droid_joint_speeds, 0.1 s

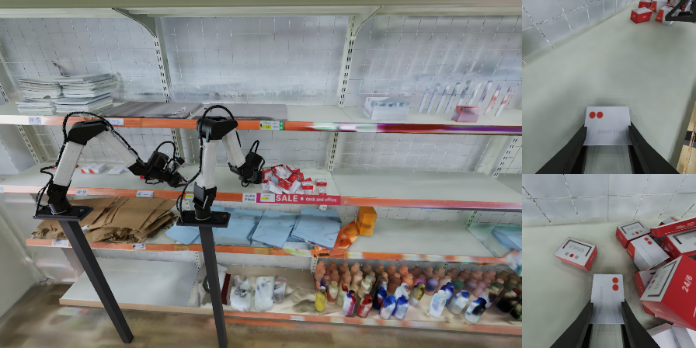R joints -39 104 31 30 -24 -23, 337 -493 20, 78 -10 -62, -11 -99 2, 31. L joints -59 123 60 28 -8 -5, 289 -126 20, 53 -62 -58, -76 -65 0, 45. Camera -758 -599 666, 87 6 -49, 7 -100 0

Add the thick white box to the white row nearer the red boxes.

[-0.07, -0.30, 0.00, -0.32, -0.08, -0.03, 1.00, -0.02, -0.24, -0.07, -0.17, -0.02, -0.01, 1.00]
